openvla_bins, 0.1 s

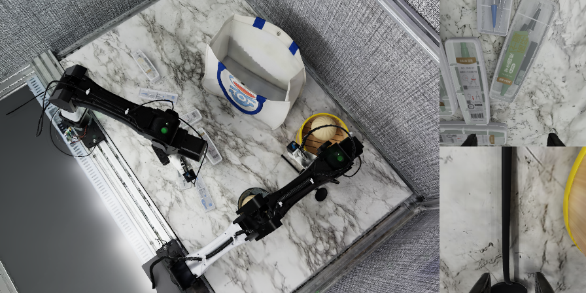R 290 93 1126, -1 25 97, 74 -65 17, 34. L -137 17 1092, -2 24 97, -85 51 -14, 55. Camera 1167, 0 -26 -97

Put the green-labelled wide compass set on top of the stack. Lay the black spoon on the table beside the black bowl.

128 128 128 128 128 128 90 130 133 130 128 131 138 146
